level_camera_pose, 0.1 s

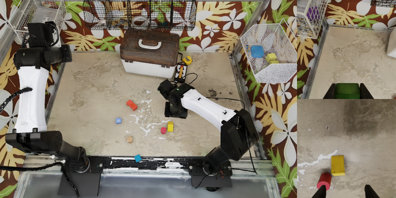R 116 822 361, 5 99 9, 99 -4 -13, 52. L -367 559 531, -14 69 71, 99 6 14, 28. Camera 925, -2 87 48, 100 2 0
R529705340505599509599496487052 L408640383486569571599506514028

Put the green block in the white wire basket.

R525713336502600499600498492053 L400627390478555580597510520000
